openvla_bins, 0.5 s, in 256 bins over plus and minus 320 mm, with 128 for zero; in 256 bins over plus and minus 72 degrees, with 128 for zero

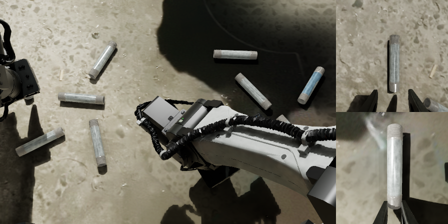R 101 92 680, 32 20 93, 50 80 -34, 19. L -313 -55 706, -17 -4 98, 92 -37 14, 42. Camera 682, 0 -40 -92

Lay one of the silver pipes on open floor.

112 103 117 134 109 95 0 128 128 128 128 128 128 115
